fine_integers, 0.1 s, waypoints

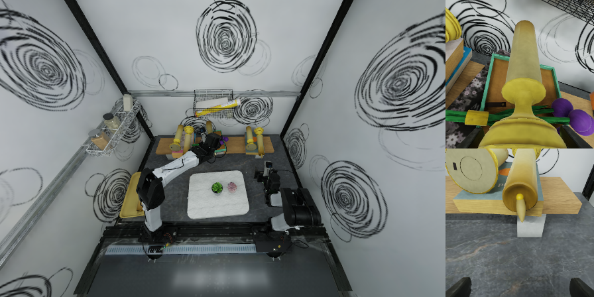R 357 -310 105, 96 2 -28, 2 -100 -1, 90. L 468 31 251, 88 4 -46, 21 -93 32, 70. Camera -110 -40 885, 63 -1 -78, -1 -100 0
35655,-30952,10519,-24956,-155,-18731,9000,46753,3107,25081,25016,5208,15251,6964

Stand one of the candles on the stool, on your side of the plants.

35657,-30952,10525,-24954,-155,-18734,9000,46084,3574,26873,24710,5438,15427,5306
